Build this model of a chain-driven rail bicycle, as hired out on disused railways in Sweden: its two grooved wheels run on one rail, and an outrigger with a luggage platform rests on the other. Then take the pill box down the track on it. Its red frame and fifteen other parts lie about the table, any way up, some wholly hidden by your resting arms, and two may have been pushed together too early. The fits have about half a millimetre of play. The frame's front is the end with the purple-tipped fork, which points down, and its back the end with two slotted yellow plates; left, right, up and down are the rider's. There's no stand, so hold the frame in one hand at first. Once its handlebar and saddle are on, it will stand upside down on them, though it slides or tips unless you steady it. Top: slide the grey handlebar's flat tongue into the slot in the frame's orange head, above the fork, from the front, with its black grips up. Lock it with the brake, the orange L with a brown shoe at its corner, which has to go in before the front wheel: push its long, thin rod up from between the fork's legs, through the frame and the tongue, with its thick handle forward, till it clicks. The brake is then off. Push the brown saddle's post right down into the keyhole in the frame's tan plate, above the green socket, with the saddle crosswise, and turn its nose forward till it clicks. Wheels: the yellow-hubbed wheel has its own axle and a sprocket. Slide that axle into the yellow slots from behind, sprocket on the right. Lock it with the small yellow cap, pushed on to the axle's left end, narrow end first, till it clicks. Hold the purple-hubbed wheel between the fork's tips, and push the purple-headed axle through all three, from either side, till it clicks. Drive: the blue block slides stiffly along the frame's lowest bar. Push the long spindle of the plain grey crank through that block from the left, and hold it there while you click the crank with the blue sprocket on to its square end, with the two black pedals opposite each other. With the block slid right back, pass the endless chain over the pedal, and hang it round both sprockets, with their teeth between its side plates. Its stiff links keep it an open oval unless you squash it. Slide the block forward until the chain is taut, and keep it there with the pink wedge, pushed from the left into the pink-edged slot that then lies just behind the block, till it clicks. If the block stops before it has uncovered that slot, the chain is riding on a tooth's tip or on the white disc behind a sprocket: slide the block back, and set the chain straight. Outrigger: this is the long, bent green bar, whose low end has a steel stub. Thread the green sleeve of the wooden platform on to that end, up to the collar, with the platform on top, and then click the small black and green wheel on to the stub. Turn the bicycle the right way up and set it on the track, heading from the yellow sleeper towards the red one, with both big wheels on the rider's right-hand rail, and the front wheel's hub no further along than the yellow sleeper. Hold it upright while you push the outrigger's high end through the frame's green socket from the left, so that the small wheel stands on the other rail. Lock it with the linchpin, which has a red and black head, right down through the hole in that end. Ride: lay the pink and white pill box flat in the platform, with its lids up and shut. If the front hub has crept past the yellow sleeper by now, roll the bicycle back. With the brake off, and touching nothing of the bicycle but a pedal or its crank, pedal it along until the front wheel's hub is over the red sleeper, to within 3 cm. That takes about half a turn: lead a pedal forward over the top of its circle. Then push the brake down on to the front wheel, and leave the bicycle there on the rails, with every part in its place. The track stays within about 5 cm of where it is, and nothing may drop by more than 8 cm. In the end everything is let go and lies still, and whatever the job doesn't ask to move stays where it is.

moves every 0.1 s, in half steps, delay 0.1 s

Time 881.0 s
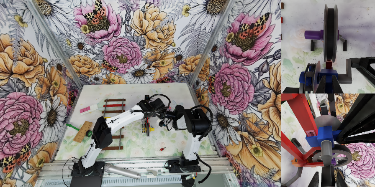C550 R530692364405506530499401517037 L518687358498586551600500503010

R509504535499516498500
R511500536501522498500
R513498534503524497500
R513498536503526497500
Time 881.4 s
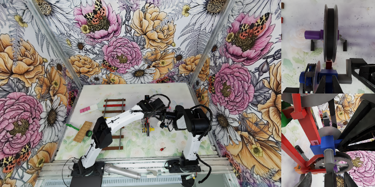C550 R529692361403506524499402518048 L518687358498586551600500503010

R514498538503526497500
R512496540503526497500
R513494542505526497500
R522494538505526497500
R532494535505526497500
R552492526505526497500
